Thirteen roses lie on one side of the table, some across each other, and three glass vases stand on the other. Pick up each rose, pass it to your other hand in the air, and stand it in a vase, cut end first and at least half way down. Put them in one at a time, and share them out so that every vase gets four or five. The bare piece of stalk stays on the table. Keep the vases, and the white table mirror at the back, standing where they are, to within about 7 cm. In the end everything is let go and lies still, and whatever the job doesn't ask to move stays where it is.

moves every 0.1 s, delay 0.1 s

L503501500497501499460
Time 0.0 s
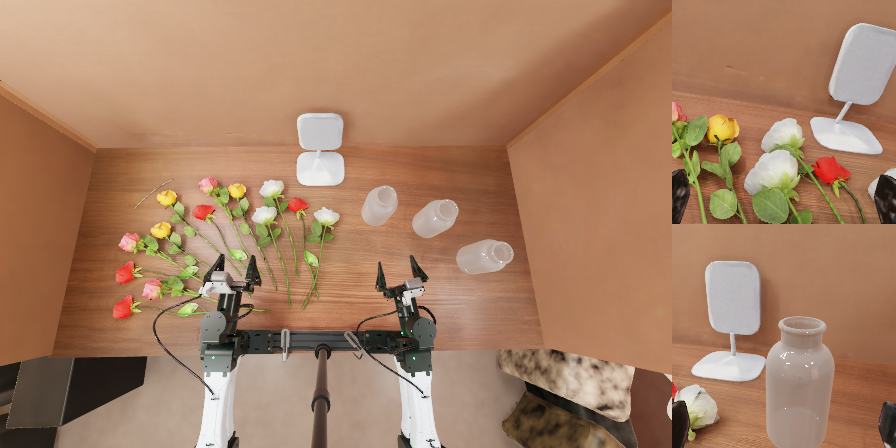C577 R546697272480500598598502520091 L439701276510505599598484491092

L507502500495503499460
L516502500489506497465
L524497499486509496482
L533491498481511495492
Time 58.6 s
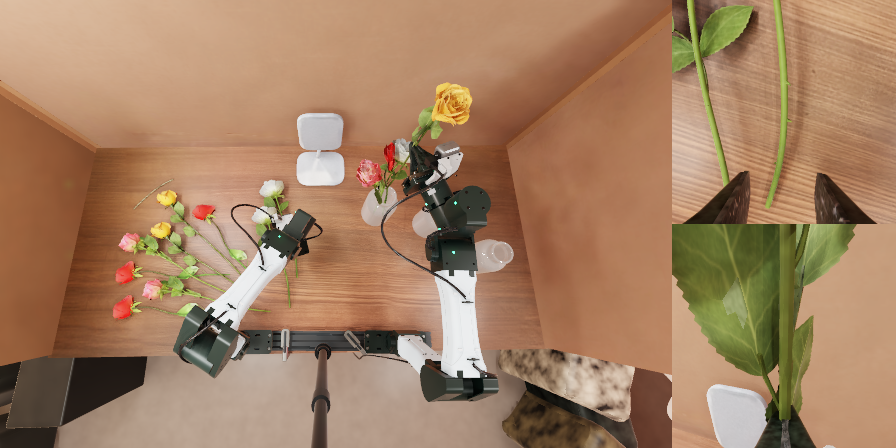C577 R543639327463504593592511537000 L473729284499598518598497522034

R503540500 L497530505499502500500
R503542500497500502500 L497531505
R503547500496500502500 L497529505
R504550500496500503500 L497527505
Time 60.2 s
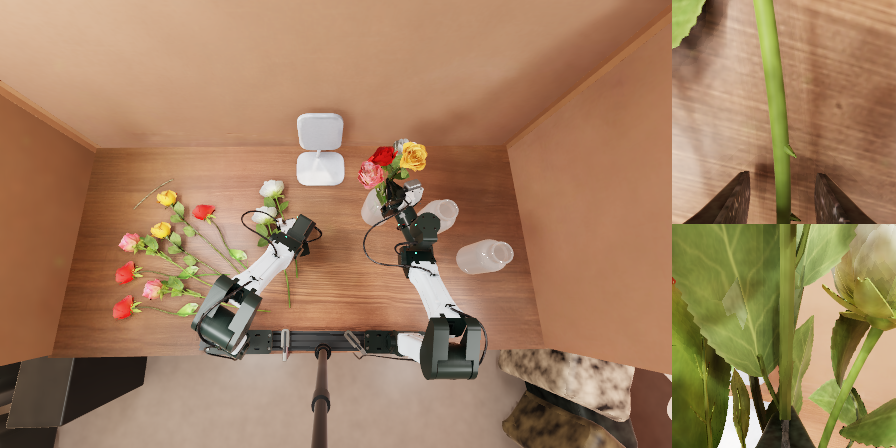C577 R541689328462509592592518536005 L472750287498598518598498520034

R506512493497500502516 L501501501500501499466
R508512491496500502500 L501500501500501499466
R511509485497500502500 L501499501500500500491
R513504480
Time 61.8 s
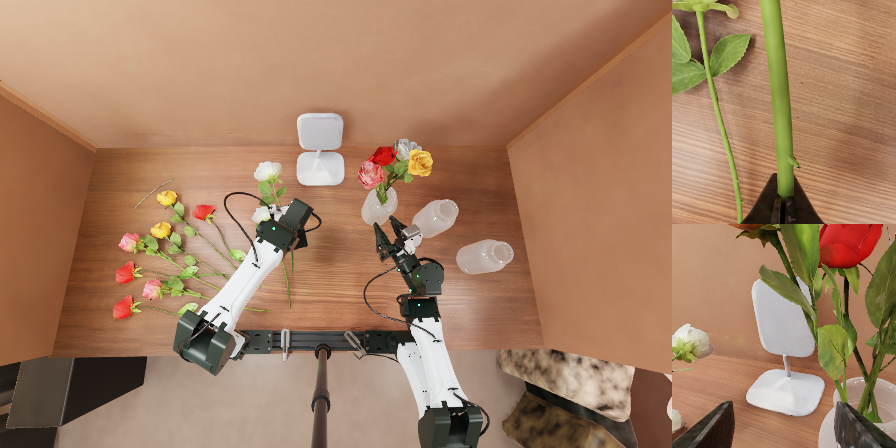C577 R534684294453507588587518545050 L473716289502598521598494517004

R482503470498497503500 L522454525525513485497
R483499475498497502500 L527462530529517484497
R484491483497497501500 L526471524530520485497
R483484489497497500500 L522479517528521488497
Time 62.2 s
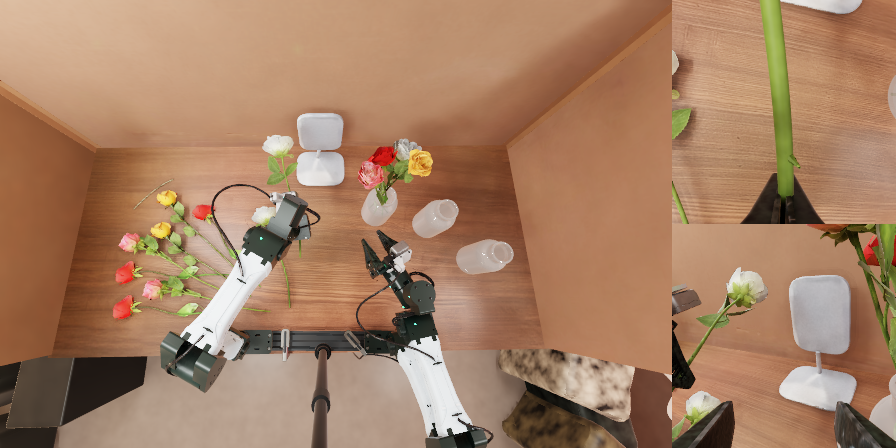C577 R525683284447507584584520551050 L482704301524585547596473500004

R483466496498497499500 L520476511529522491497
R483450499501497500500 L519471507531522492497
R483446498502496499500 L517465500533521494497
R483451497501496498500 L515462495535520495497
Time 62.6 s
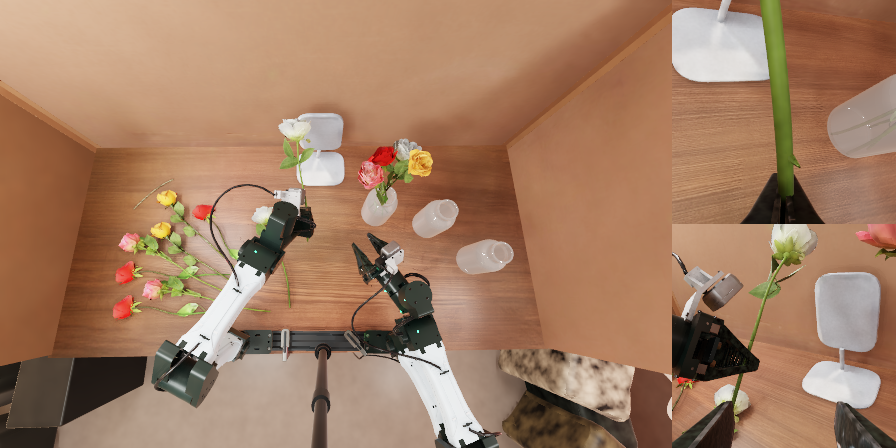C577 R518674281441512580580520556050 L490698309546560566589465470004

R483454494500495497500 L511461487535519497497
R484452492501495497500 L508461482536518499497
R485453489501495497500 L505462476535516500497
R486455488501495497500 L504463473535515501497
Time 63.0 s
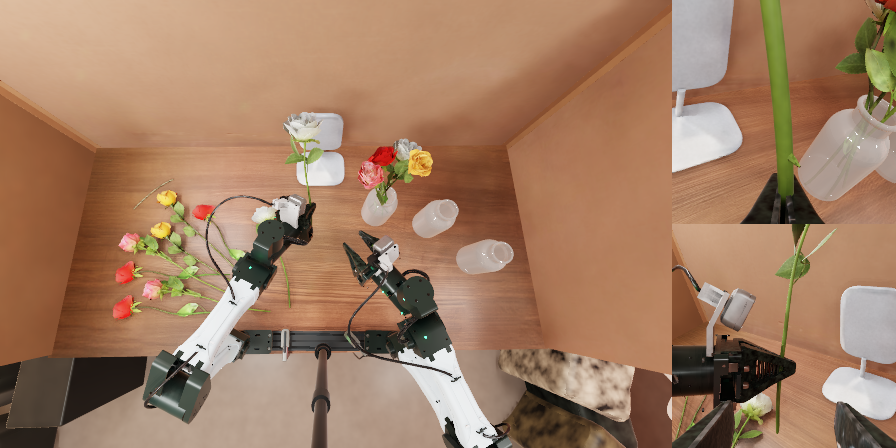C577 R511662278436518575577520561050 L494686308562526574579477443004

R489463489502496497500 L502468472530512502497
R493467491503497498500 L501473473525510503497
R496477493 L500479478518507502497
R498483496 L500482483514505501497
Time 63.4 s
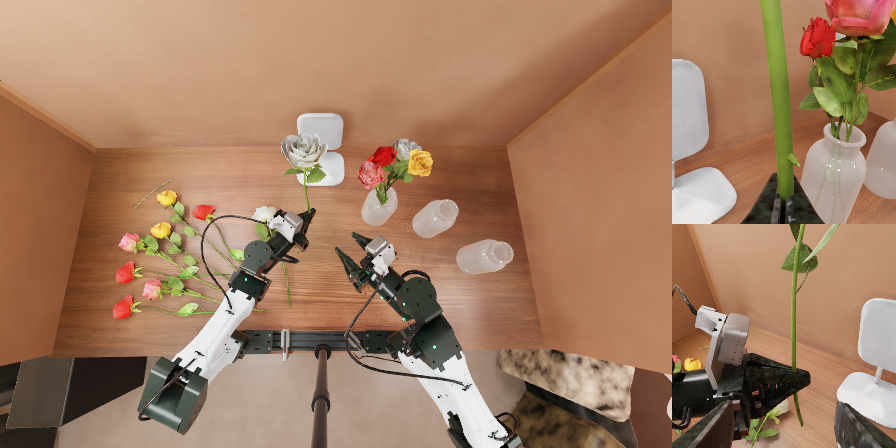C577 R507651274432521570573518566050 L494677302570503571571496430004

R500489498 L500486488509503501497
R502492500 L500489491505502500497
R502494501 L500488493504502500497
R502494500 L500488494504502499497
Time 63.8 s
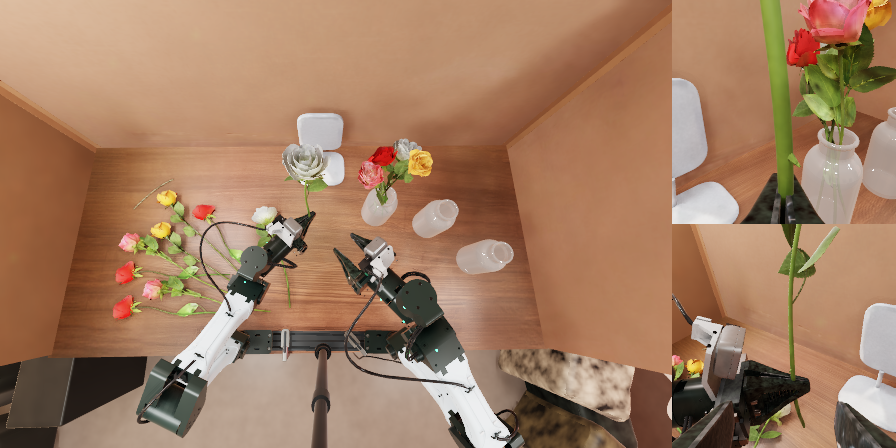C577 R506649274432521570573517566050 L494676299572499569569502428004

R502494500 L499488494504501499497
R502494500 L499488494504501499497
R501495500 L499490495503501499497
R501497500 L500494497
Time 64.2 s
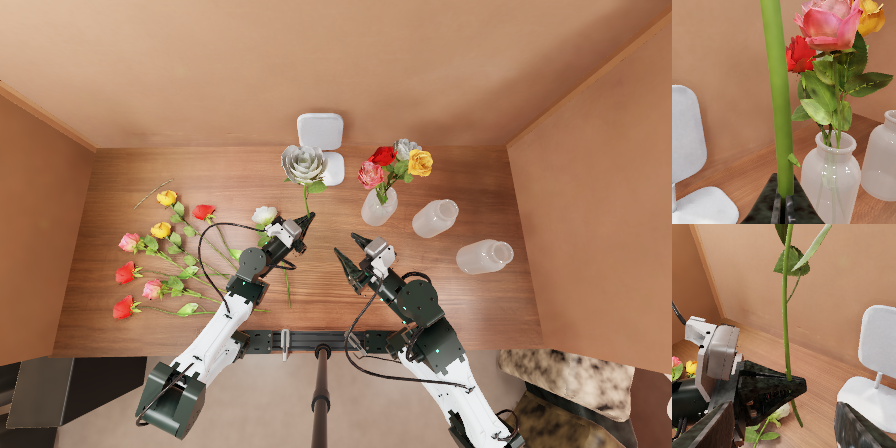C577 R506649274432520571574517566050 L494674298573497569569503427004

L500498499
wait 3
R497499504501500501500
R493498507502500502500
R485497516505500504500
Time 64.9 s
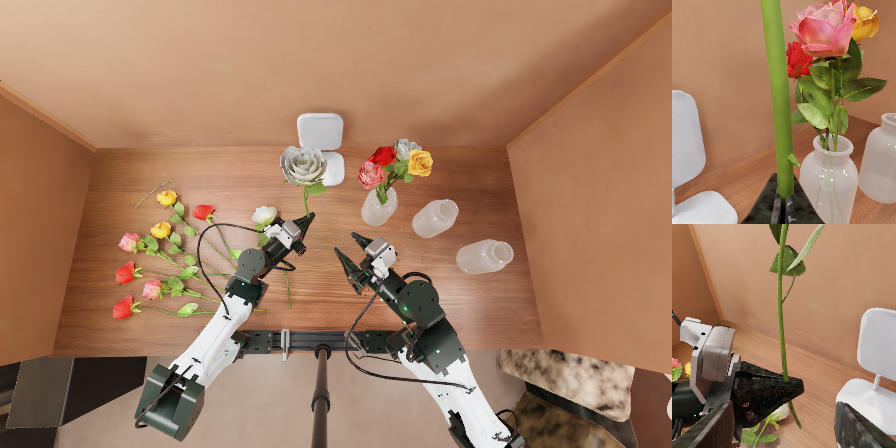C577 R506647274432519571574516566050 L494673298573496568568503427004

R479499522507500505500
R471506529506501505500
R466517534503501504500
R464522537501502503500
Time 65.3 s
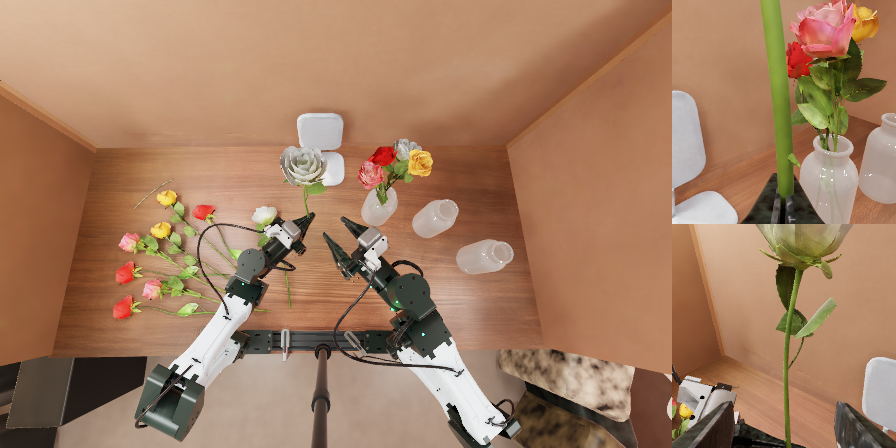C577 R499639282431502572572513568050 L494673298573496568568503427004

R464524538499502502500
R469523533497502500480
R474516529497501500480
R482502520499501501490
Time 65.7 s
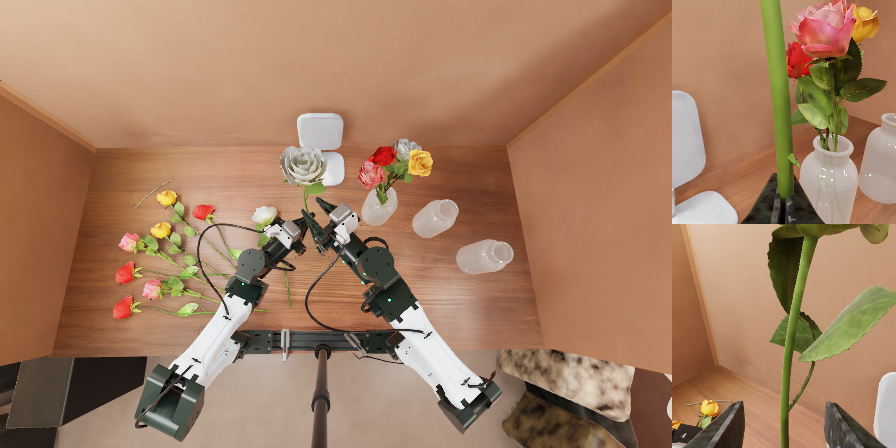C577 R487646294432501573573513568035 L494673298573496568568503427004

R488494513
R493494506
R496497504
R497499502
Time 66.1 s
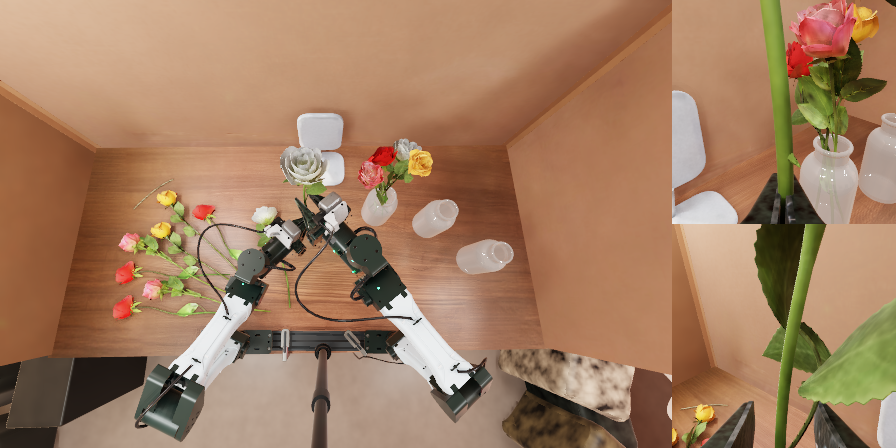C577 R483646299432501573573513567030 L494673298573496568568503427004

R498499502
R498499501
R498499501
R498500501499500502470
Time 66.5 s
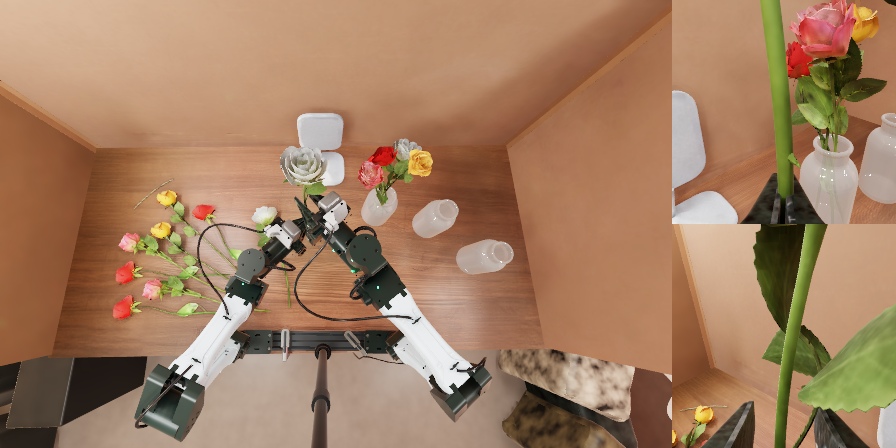C577 R483646299432501574573513567030 L494673298573496568568503427004

R499500501499500501470
R500500500499500501491
hold
hold
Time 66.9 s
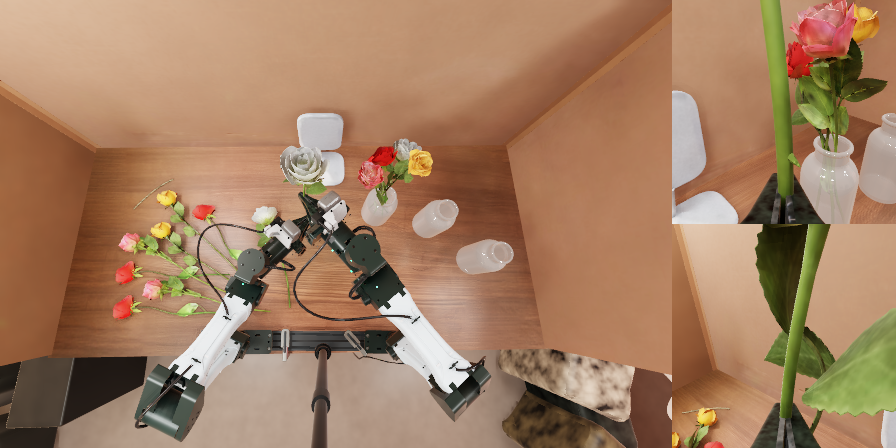C577 R483645299432500573573514567003 L494673298573496568568503427004

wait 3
L497500497500500500531
R501499500 L494500494500500500531
R505493498 L485503490499498500518
R509488496 L478508489497497500500
R521480497501501500498 L468517494492493500500
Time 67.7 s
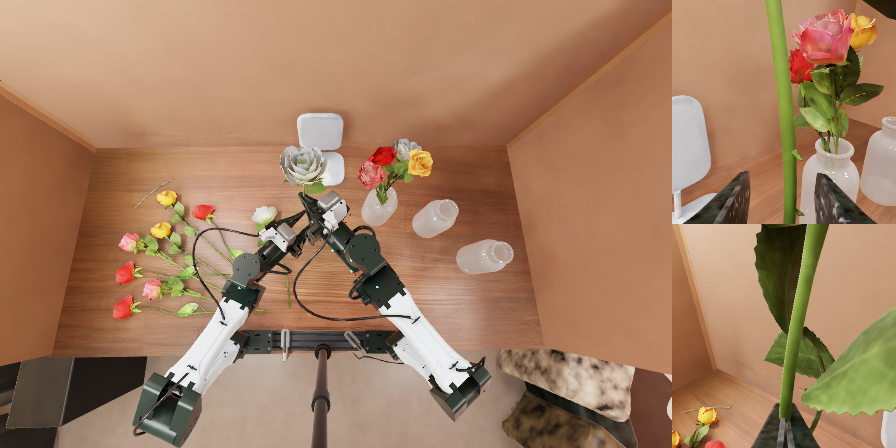C577 R483646299432501573573515567003 L490672296572494569570504428034

R532472497502503501498 L461523499488490499500
R549466501503506502498 L451531509481485498500
R558464503504507503498 L445536516477481497500
R567472510503509502498 L439539517475477495500
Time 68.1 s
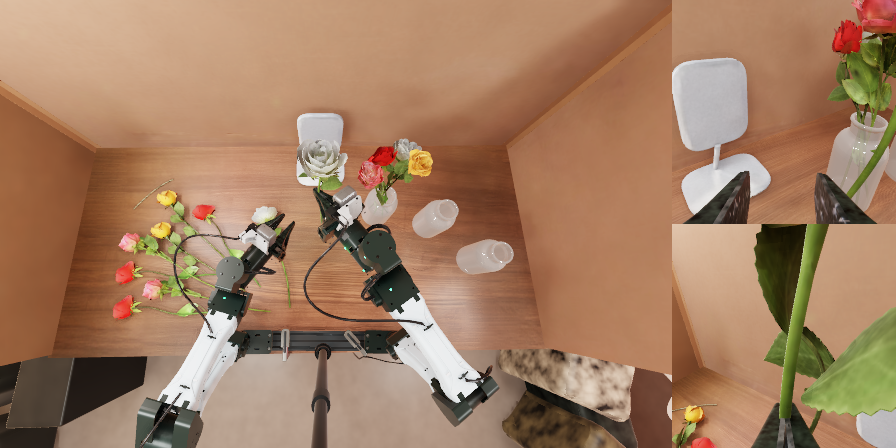C577 R493641301438504578578515561002 L475680297561506579579495439034

R571482515501511501498 L435538517475474494500
R573490515500512501498 L431534511476472493500
R574493513500512501498 L429531508477470492500
R576493506500512501498 L429526502478469492500
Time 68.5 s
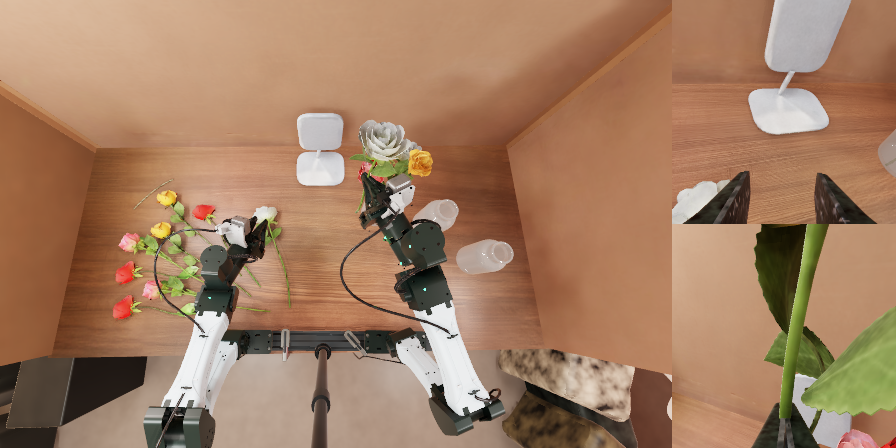C577 R519637309453503588588516546002 L453697300538532587592477469034

R576493501500512501498 L430524497479469492500
R575493494500512501498 L432524488479468491500
R574493490501512501498 L434524482479468491500
R573493483501512501498 L438522474480467491500
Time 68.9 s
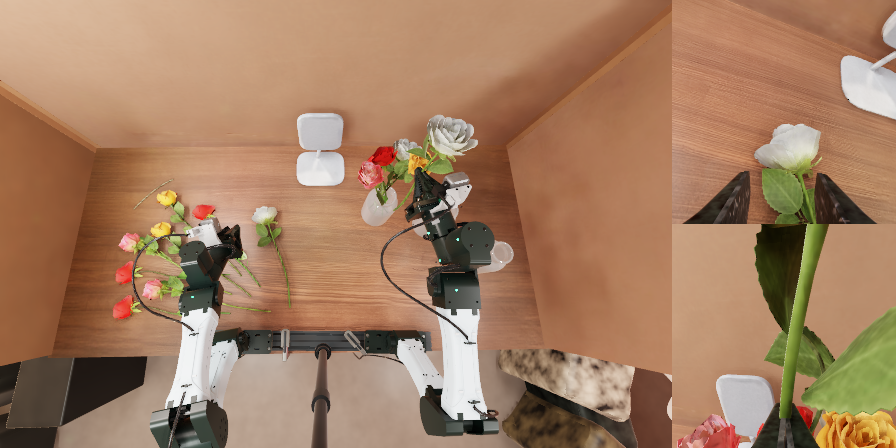C577 R549637312473505596595518526002 L430710296513556582593466509034

R572494479500512501498 L441521469480467491500
R567496474500512501498 L447519462480467490500
R563495473500512501498 L450517459480467490500
R551495480501509501498 L457514454481467490500
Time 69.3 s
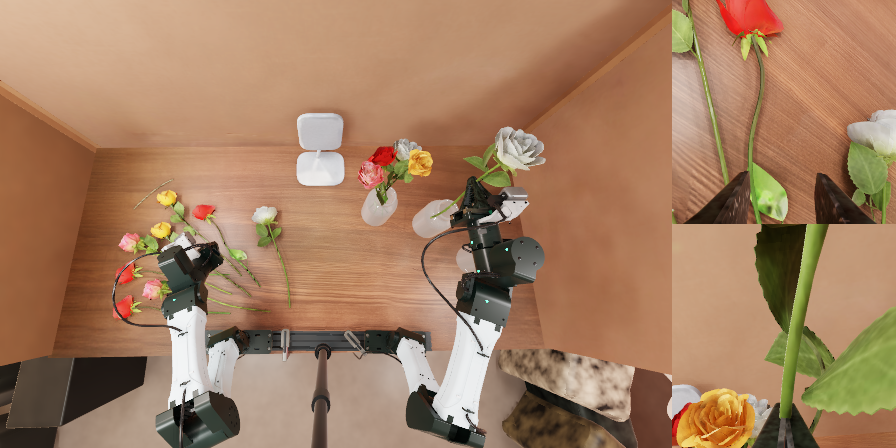C577 R577637307494506600598520505002 L412720282494576565579464550034

R542495489501507501498 L462512450481467490500
R527497506501504501498 L470510446481468489500
R521501521500502501498 L474508444480468489500
R511506529 L482504443481468488500
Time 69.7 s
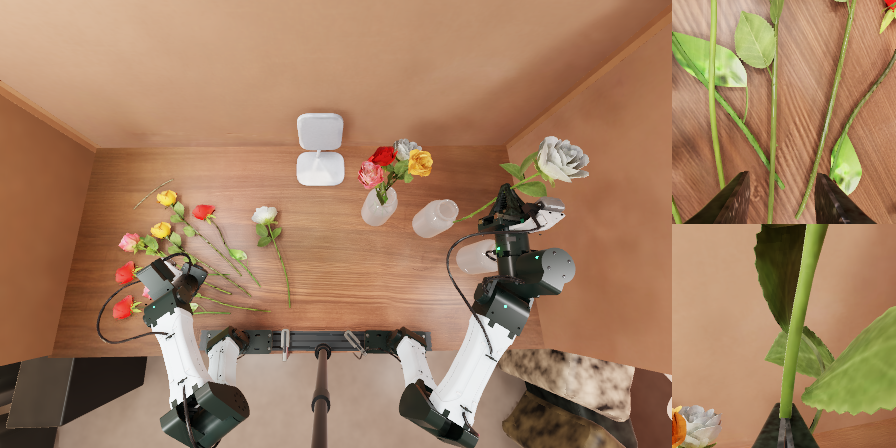C577 R591635305505505600598521494002 L402726262488591540550471581034

R505507531 L487501443481468488500
R500503524 L493498449483471489500
R497500517 L496496454484474491500
R499498508 L497495465487480493500
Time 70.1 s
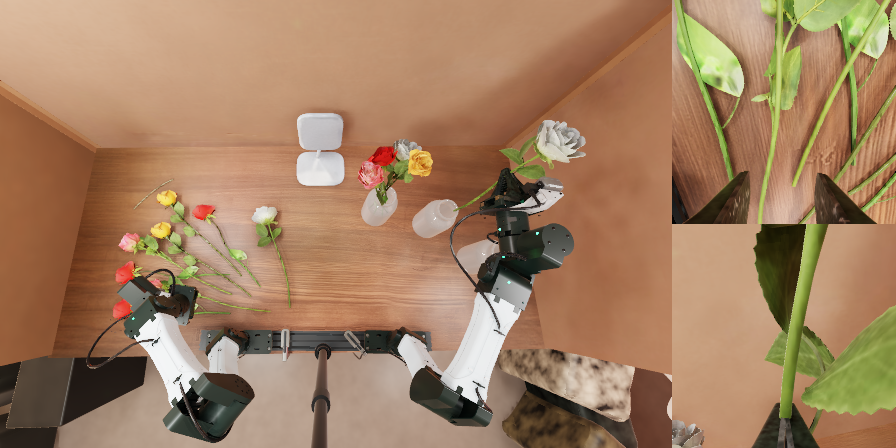C577 R594638315504507600597522494002 L400728242495599516516485597034

R499496503 L497494473489484495500
R499497501 L496495484492490498500
R498497500 L495495490494494499500
R498498500 L494495495496497500500
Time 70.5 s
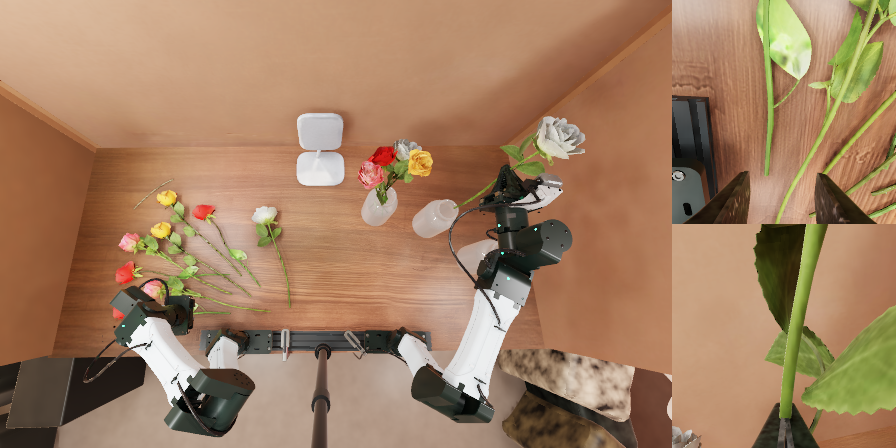C577 R594638316505507600597522493002 L401728234499600507501493600034

R498498501 L494496496497498500500
R498498501 L494496497497498501500
R499499500 L495496498497498501500
L496497498
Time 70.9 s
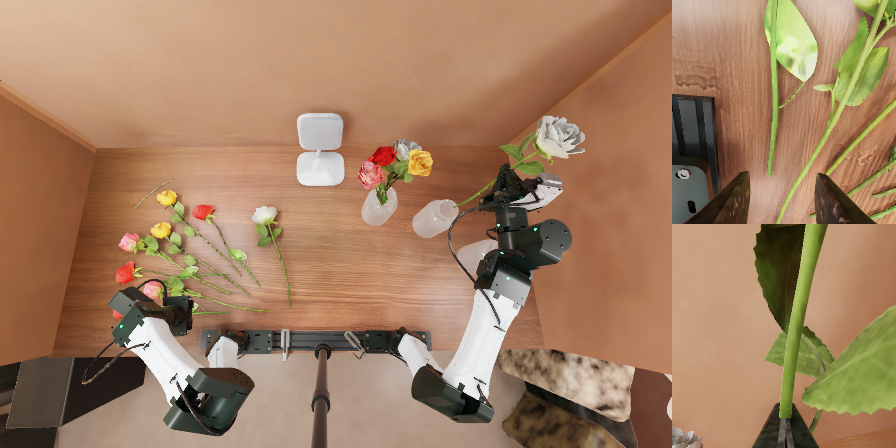C577 R594638316505506600597522494002 L401727234499600506499494600034

L498498499
L499499499
hold
hold
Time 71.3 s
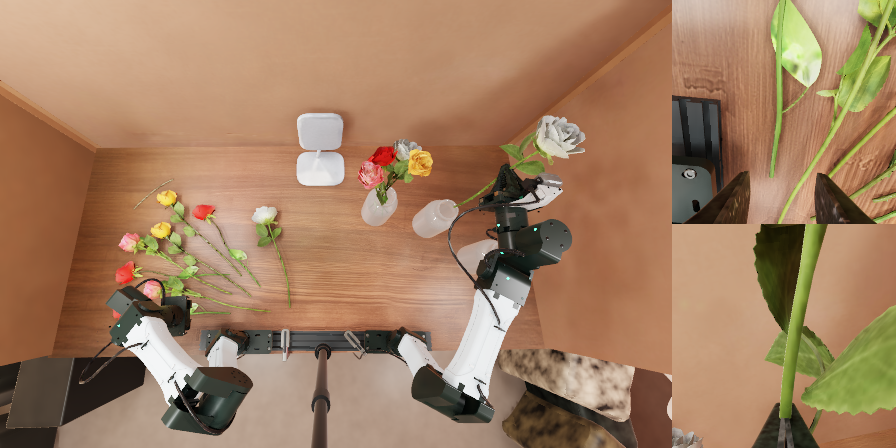C577 R594638316505506600597522494002 L400727233498600504498496600034

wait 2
R500502500 L500503500
R500504501501500500498 L499506500
R500511501 L498513499
R500521501 L498519498500501499500
R501537502497500502498 L501529495499501497500
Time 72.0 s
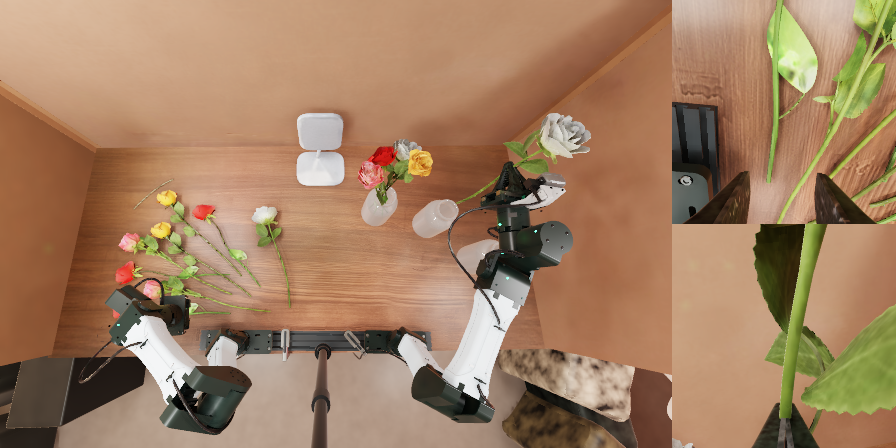C577 R594636316505502600598520494002 L398727234497600505498495600034

R501543502497500503498 L505536493498502496500
R501548502497500503498 L506538493499502496500
R502551502496500504498 L508538493499502496500
R503556503495500505498 L509536493499502496500
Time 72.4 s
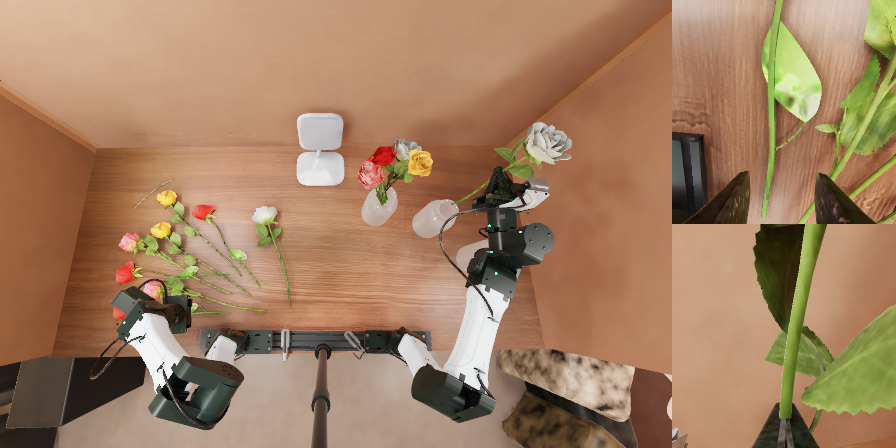C577 R595646318505501600598520495002 L396737234496600505497495600034

R504561504495500506498 L511534494499502496500
R505569505494500506498 L511530494499502496500
R504576504492500507498 L512527494499502496500
R502577501491500508498 L512523494499502496500
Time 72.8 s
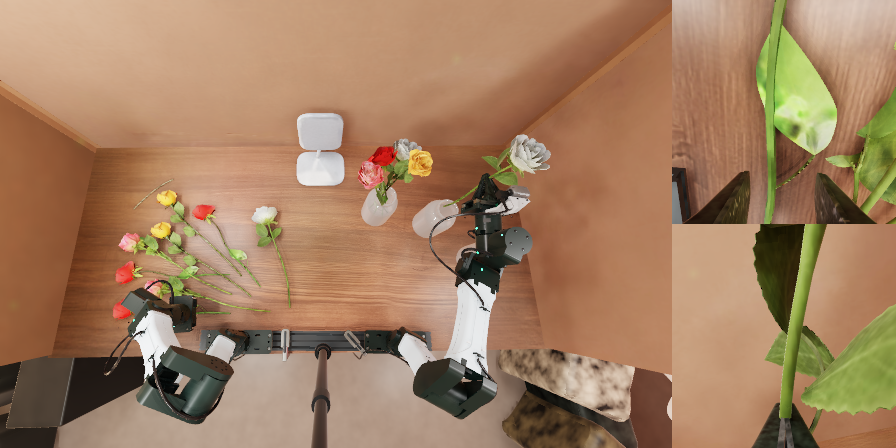C577 R595660320505500600597522495002 L395746233497600505498495600034

R500573498492500507498 L512519494499502496500
R499566495493500507498 L511515495499501497500
R498562493493500507498 L510512495499501497500
R498552492494500506498 L510510495499501497500
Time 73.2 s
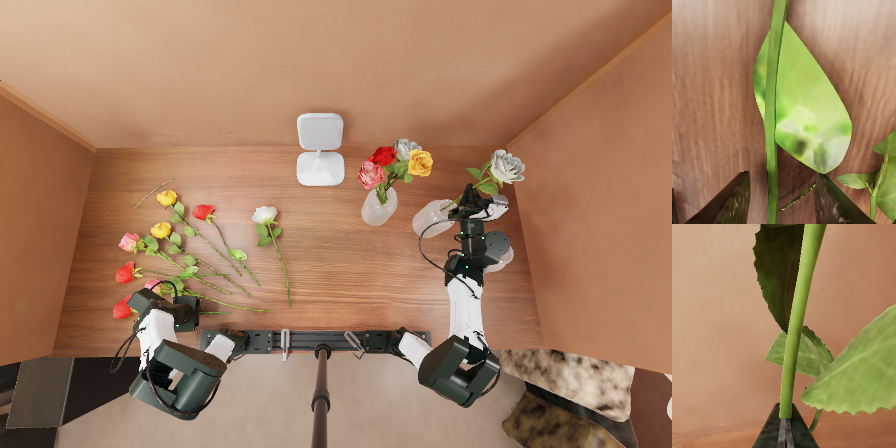C577 R595678321505504600596526494002 L396750233498600504498496600034

R498543492494500505498 L510509495499501497500
R499533492495500504498 L510508495
R499526493496500504498 L510507495
R500521493496500504524 L510507495
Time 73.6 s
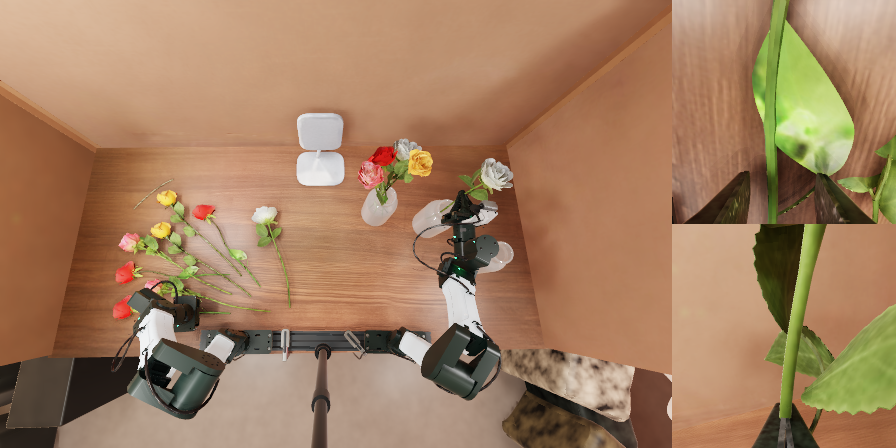C577 R594687320505505600596528494002 L396750233498600504498496600034

R500520493495500503524 L510507495
R500518490495500503516 L508505496500501498466
R500517486496500503500 L504503498500501499466
R501515479496500503500 L501501500501501500491
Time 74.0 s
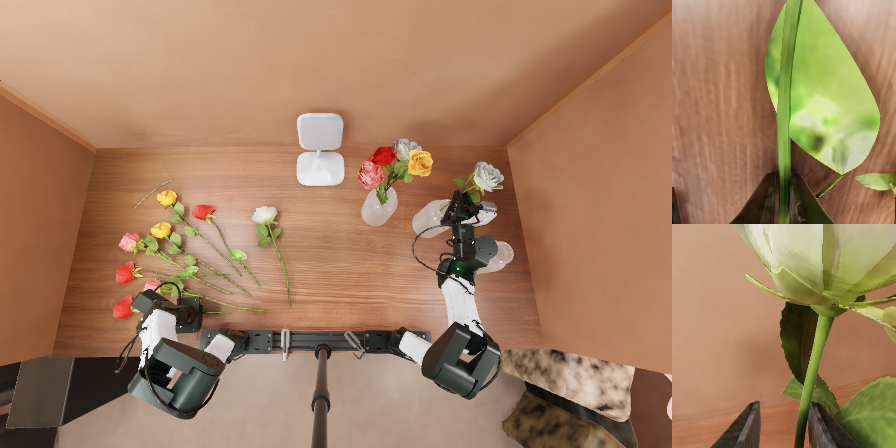C577 R594688319505506600596529494025 L398752232500600503498497600007

R501509473497500502500
R499502465
R497501460 L501499500
R492503457498498501500 L501493501
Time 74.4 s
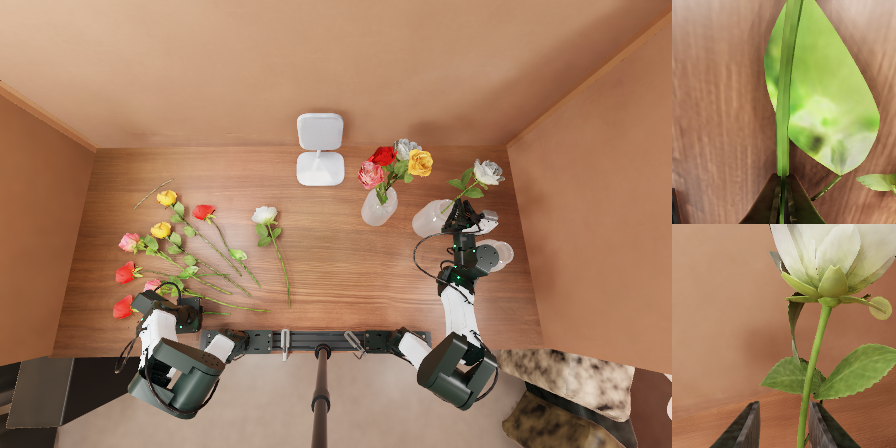C577 R595688312507507600595529491025 L398752232500600503498497600005

R488504457498497501500 L501488501
R480503459499496501500 L498476504
R475504460499495501500 L493466508503501502496
R469507462500494501524 L484459520507504507496
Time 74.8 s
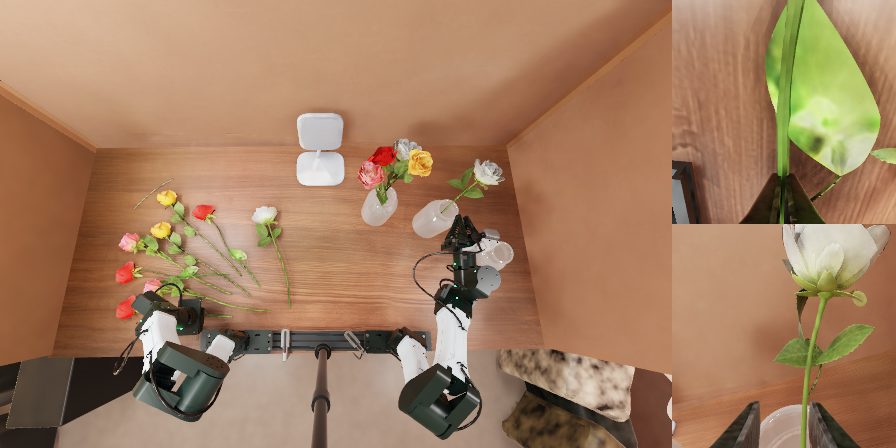C577 R591686300506507600595529492025 L401749230504600501499499600005

R466509464500494501524 L479457531511508511496
R464512469500494502512 L480462546515514512496
R463513473500494502500 L483467558519519512496
R462511482499492501500 L489473570523524512496
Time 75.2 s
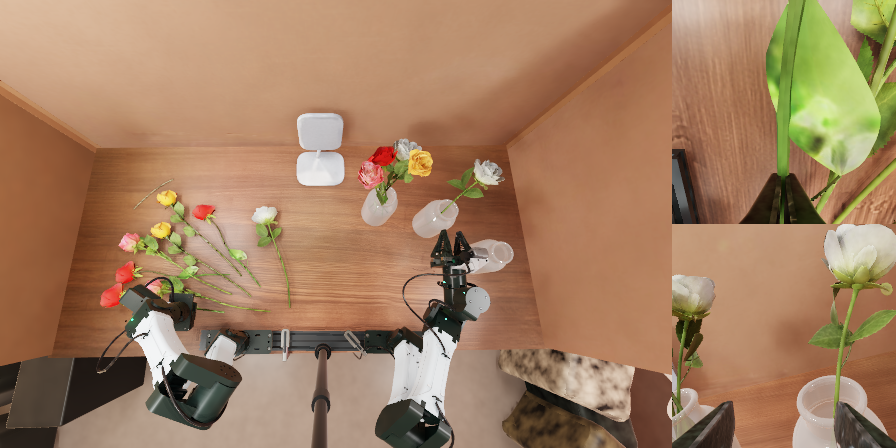C577 R581684289501503600596528498049 L397739238496599509509491599005

R464509488497491500500 L493474579526528513496
R466503497496491499500 L503472583527531512496
R467496502497491496500 L511469583526532511496
R467484507499491493500 L522467580526532509496
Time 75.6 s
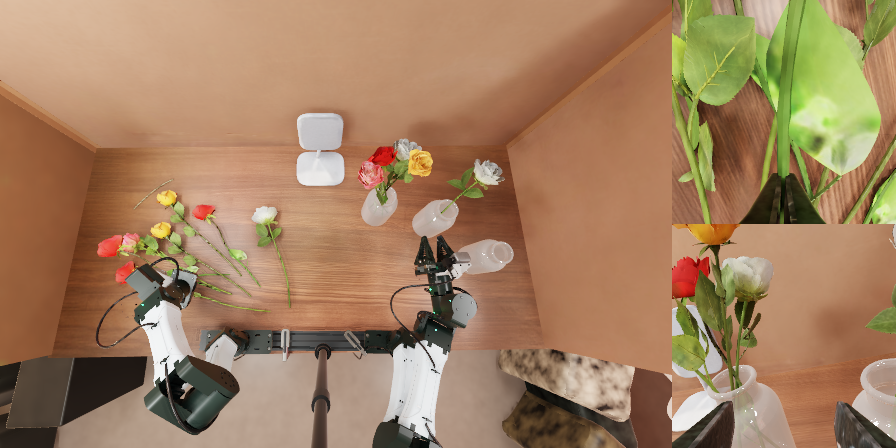C577 R567684286488505599595529510050 L395734262488592537540471587005

R468472508501491491500 L529465578526533508496
R467470507501491490500 L538463573526533507496
R467473506500492490500 L546462568525534507496
R467476504500492490500 L554460562524535506496
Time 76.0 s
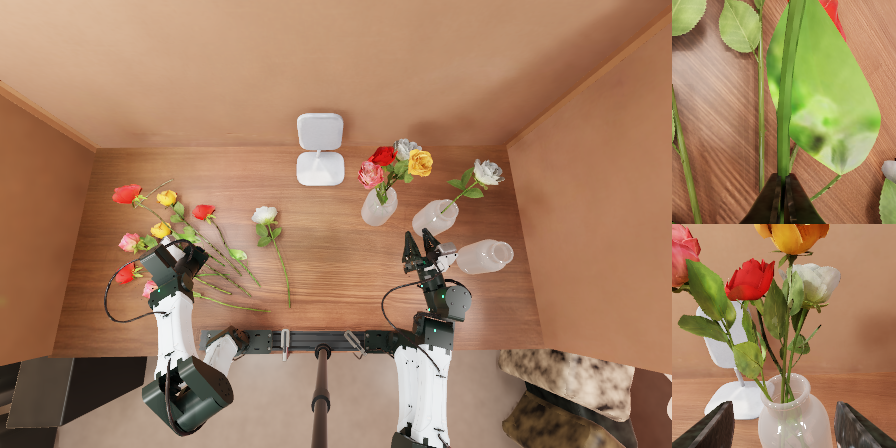C577 R554676288475507596595522523050 L403725286496577564570457557005

R467475502501492490500 L560460555523535506496
R467475499502492490500 L566458548524535505496
R466476497502492490500 L569455543525535505496
R466476495502491490500 L574455534524535504496
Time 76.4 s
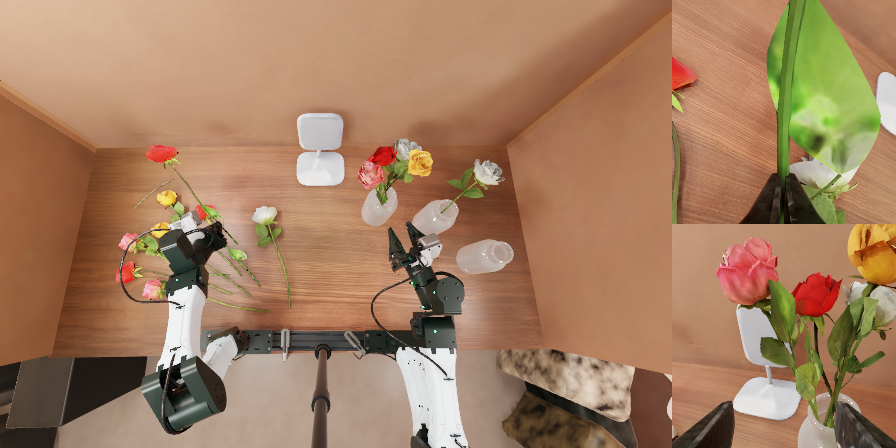C577 R540668288463510592592514536050 L422714303516557581587454516005

R467476493502491489500 L578457526524535504496
R467477490503491489500 L581455517524536504496
R467477488504491490500 L583457509524536504496
R468477485504491490500 L583458499524536503496
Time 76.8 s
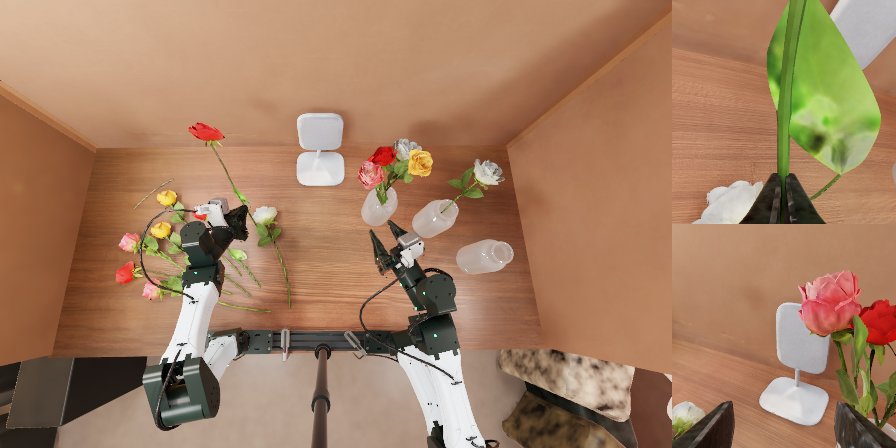C577 R527660285451514586587506549050 L445700312543535583587461472005

R469478484503492490500 L583458492524535503496
R471478482504492490500 L580461482523534503496
R473478481505492490500 L578463476523534502496
R478483483505493491500 L566468474520530502496
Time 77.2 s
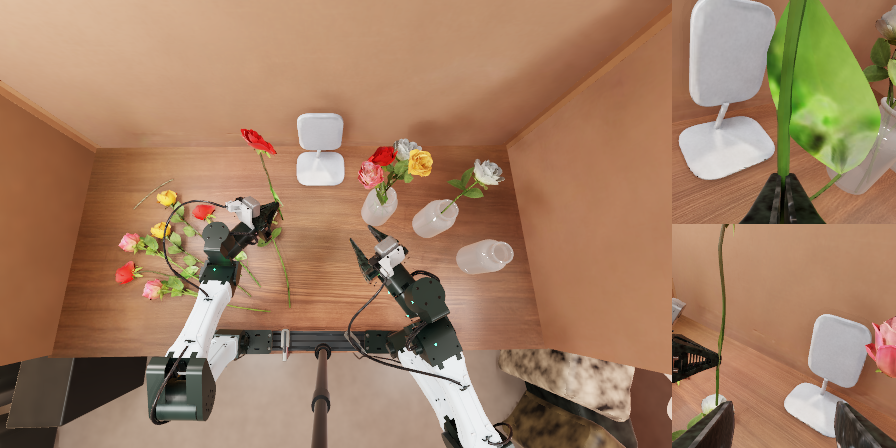C577 R514653279441517579580497560050 L471687309569514571572478434005

R483485485504494492500 L556475474517526501496
R489491489503497493500 L541480479513520501496
R493493492503498495500 L531485482509515500496
R498498496502500497500 L520490489505510500496
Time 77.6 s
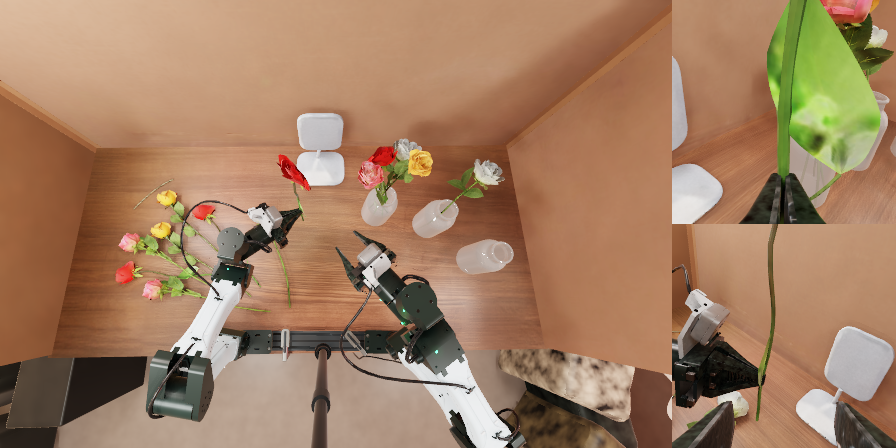C577 R507649275436520574574489566050 L486680301584503554554492416005

L514492493503507500496
R502500499 L510494496501505500496
L509494496501504500496
L509494497501504499496
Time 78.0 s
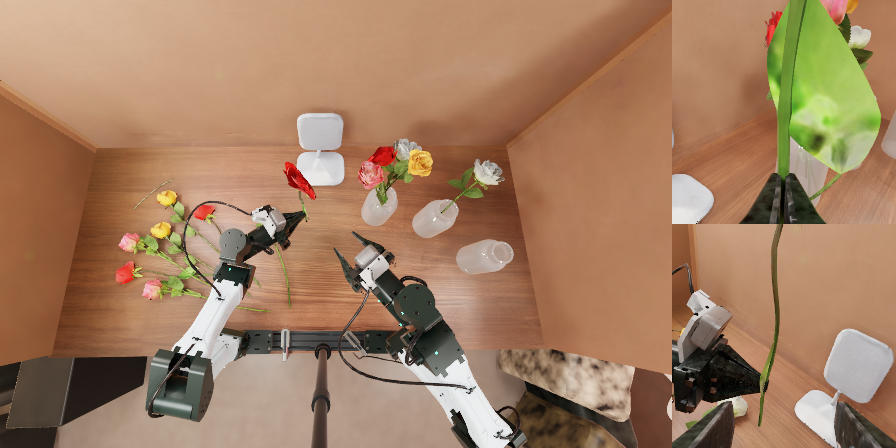C577 R507648274436520575574488566050 L488679300586502551551495414005

L509493497501504499496
L507494498500503499496
R501499499 L504493499
R501498499 L503493501
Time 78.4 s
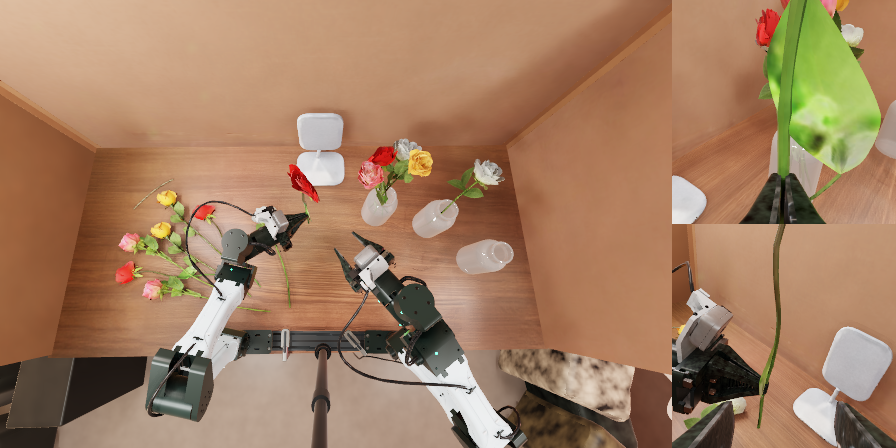C577 R507649274437520575574487566050 L490679299587502549549495413005

R501498499 L501495501
L501497501
L500500500
hold
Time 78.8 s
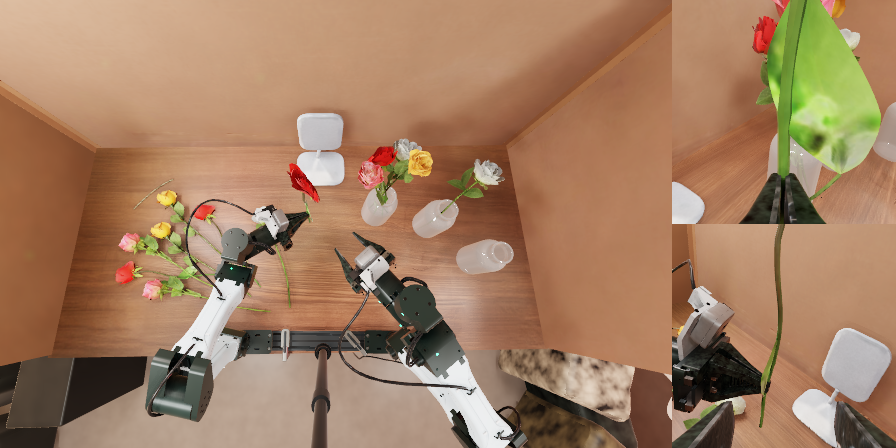C577 R507648274437520575574487566050 L491677299588501548548495412005

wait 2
R496500503501499501500
R493500506502499502500
R485500513505499504500
R478505520505498505500
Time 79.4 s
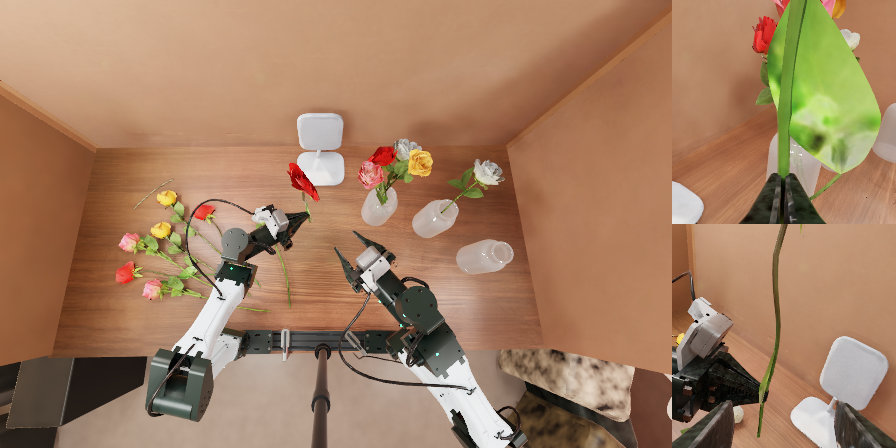C577 R506645275436514576575486565050 L491677299588501548548495412005

R470516527504497505500
R464526534502497504500
R460530535500497502500
R460530535498497501500
